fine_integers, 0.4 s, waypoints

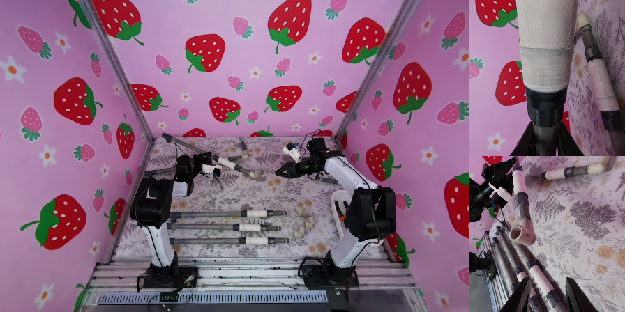R 369 -146 171, 19 80 -57, 49 -58 -65, 38. L 505 180 135, 85 -50 -19, -17 9 -98, 22. Camera -133 45 894, 64 1 -77, -1 -100 -2
36942,-14575,17141,-21759,-4739,-4984,3805,50517,18021,13456,-10225,17635,-14589,2152

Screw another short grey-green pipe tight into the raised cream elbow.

41006,-20027,14162,-22967,246,-4760,3748,54056,18510,14392,-9534,16597,-15914,0
